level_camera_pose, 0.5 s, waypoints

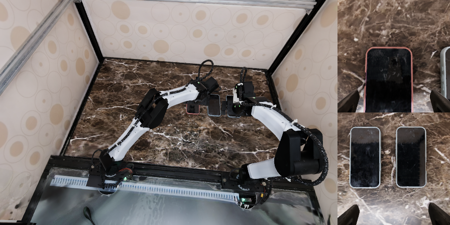R 337 756 499, 5 88 48, 100 -1 -8, 94. L 164 819 605, 4 87 50, 100 1 -9, 94. Camera 858, 1 84 53, 100 -2 0
R584689375505588548600499492094 L541705401504587550600501491094

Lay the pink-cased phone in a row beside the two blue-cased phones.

R584689375505588548600499492095 L536689395501587549600504492094
